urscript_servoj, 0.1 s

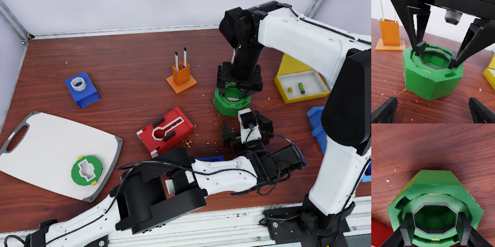R joints 19 116 97 -72 0 31, 366 -173 84, -1 0 -100, -21 -98 0, 68. L joints -76 148 106 -7 -76 -62, 288 -184 52, 98 7 -18, 11 -97 24, 94. Camera 10 11 617, 44 -5 -90, -9 -100 0
servoj([0.3231, 2.0254, 1.6942, -1.2490, 0.0017, 0.5496]) # right
rq_move(73) # right
servoj([-1.3235, 2.5770, 1.8548, -0.1252, -1.3247, -1.0759]) # left
rq_move(3) # left

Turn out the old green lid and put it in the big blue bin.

servoj([0.3239, 2.0266, 1.6755, -1.2277, 0.0035, 0.5528]) # right
rq_move(100) # right
rq_move(0) # left
